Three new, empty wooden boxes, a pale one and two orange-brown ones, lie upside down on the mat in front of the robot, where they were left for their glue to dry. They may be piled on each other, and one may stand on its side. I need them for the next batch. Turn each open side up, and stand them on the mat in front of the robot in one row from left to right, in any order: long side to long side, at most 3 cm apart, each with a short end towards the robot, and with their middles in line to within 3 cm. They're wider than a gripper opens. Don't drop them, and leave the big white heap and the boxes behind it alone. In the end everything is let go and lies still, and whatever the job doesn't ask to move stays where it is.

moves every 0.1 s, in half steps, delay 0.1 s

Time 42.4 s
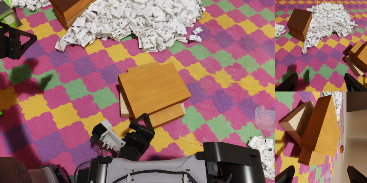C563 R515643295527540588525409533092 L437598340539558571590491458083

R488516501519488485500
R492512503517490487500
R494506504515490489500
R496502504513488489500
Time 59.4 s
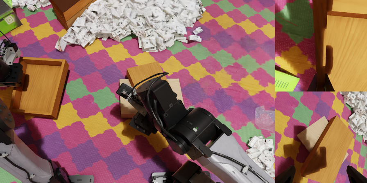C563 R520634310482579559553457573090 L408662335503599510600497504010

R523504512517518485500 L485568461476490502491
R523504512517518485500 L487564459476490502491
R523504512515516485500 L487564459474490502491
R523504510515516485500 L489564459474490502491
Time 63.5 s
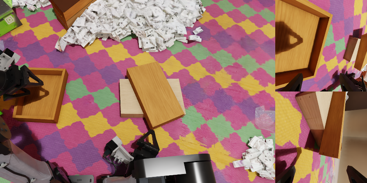C563 R523661290531536588521407531090 L430649326555580523577441523066

R508486503501500486500 L599414521538482453505
R504490500501498490500 L597416523540484453506
R502494500500498494500 L594418527543484455500
L590418529545484455506
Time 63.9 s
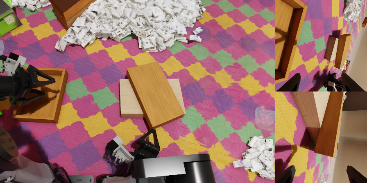C563 R525659290533534588516406530090 L444642324569564534558423527074

L584420528545484457505
L558428532540490469500
L548430532540492471500
L544432531540492471500
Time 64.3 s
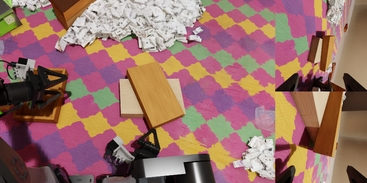C563 R525659290533533588515406530090 L455637324575547546540412525079

L549438522538494471500
L545432521540496477500
L534432525539498483500
L528434524537502487500
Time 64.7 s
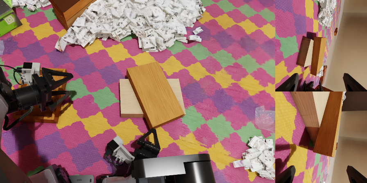C563 R525659290533533588515406530090 L461636324577535554526406524079

L527436520535504488500
L529438516535506490500
L531438510535506492500
L531436510535506492500
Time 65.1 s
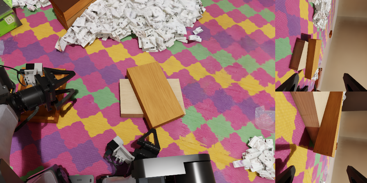C563 R525659290533533588515406530090 L464635325576528558518404523079

L525436510534508496500
L519438509534510500500
L516440507534512504500
L518446501532512504500
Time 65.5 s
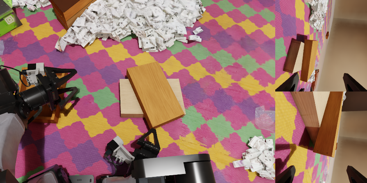C563 R525659290533533588515406530090 L465634326576524561513403521079

L518450499530512504500
L518450499530512506500
L516456499528512506500
L508470501522508506500
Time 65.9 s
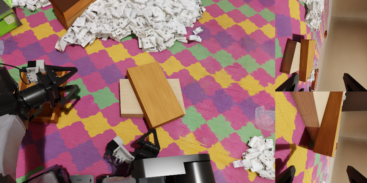C563 R525659290533533588515406530090 L466630326578520560514402515079

L502480504516504505500
L500488504510502505500
L498494504506500504500
L498496504
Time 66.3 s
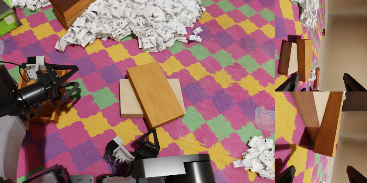C563 R525659290533533588515406530090 L467628326579517559515401509079

L498496504
L498496504
L498496504
L498496504
L498496504
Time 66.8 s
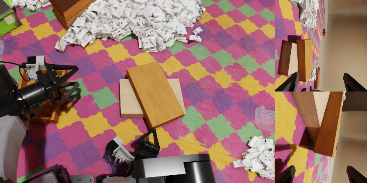C563 R525659290533534588515406530090 L467628326579517559516402507079

hold
hold
hold
L500504500
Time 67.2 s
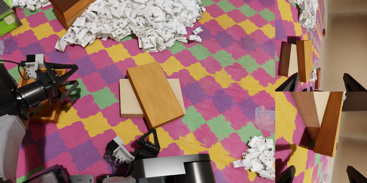C563 R525659290533533588515406530090 L467627326579517559517402506079

L500504500
L500504500
L500504500
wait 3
R505500514504500498500
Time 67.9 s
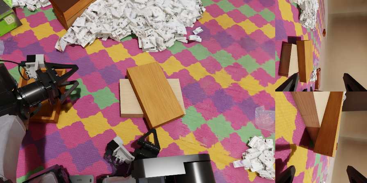C563 R525659290533533588515406530090 L467627327579517559517402506079

R510502529508500497500
R517502547512500495500
R516504557517498493500
R510504559516496495494
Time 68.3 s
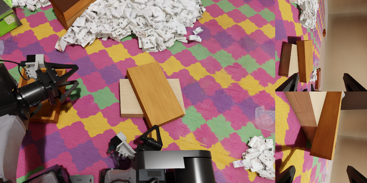C563 R528660294536530588513405527090 L467627327579517559517402506079

R504502556516492495494
R495500546514490497490
R487498535514490501494
R480494523512492507460
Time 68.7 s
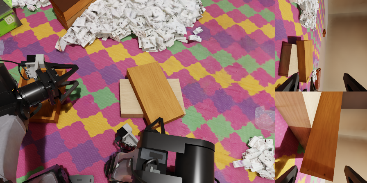C563 R532661301538523590507403522081 L467627327579517559517402507079

R481492515509494509460
R483492509507496509460
R485492507507496509460
R485492507507496511460
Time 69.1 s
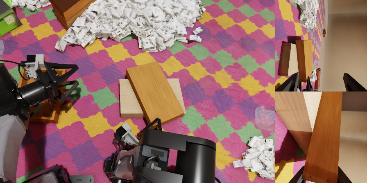C563 R532661303537521591505402521049 L467627327579517559517402507079

R485492507507496511460
R487468507505498512490
R490446505505498512490
R488422505501500518490
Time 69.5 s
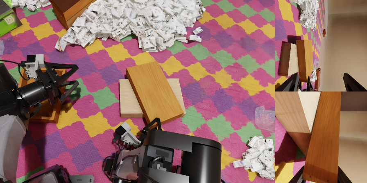C563 R531660303535522591510403520048 L467627327579517559517402507079

R490408503497502518490
R492408503493502516460
R488410501487502517460
R482412501485502517460
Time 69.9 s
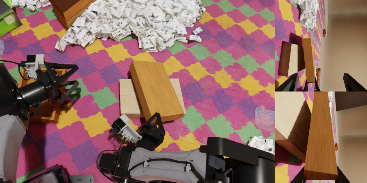C563 R528648304531529591529406520045 L467627327579517559517402507079

R480426503487502511460
R474434502489502515490
R470440502486502521490
R458444503488504531490
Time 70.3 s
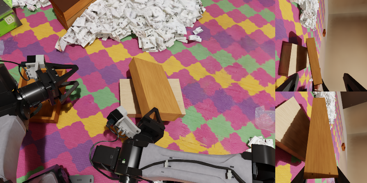C563 R524638304528539588541413526044 L467627326579517559516402507079

R448448504489504539490
R444458504489504541490
R442466504487506543490
R433468507488506549490
